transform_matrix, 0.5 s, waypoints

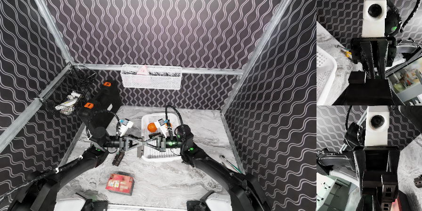R 229 0 296, -1 100 -3, 62 -1 -78, 10. L 237 33 286, -5 -100 2, -63 5 77, 41. Camera -74 -43 884, 68 -2 -73, -1 -100 1
right matrix: 0.783 0.622 -0.013 0.229 0.027 -0.013 1.000 0.000 0.621 -0.783 -0.027 0.296; gripper: 0.010
left matrix: 0.773 -0.633 -0.052 0.237 -0.029 0.047 -0.998 0.033 0.634 0.773 0.018 0.286; gripper: 0.041

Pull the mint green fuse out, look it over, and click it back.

right matrix: 0.780 0.626 -0.004 0.230 0.013 -0.009 1.000 0.000 0.626 -0.780 -0.015 0.298; gripper: 0.040
left matrix: 0.773 -0.633 -0.053 0.236 -0.029 0.048 -0.998 0.032 0.634 0.773 0.018 0.285; gripper: 0.000
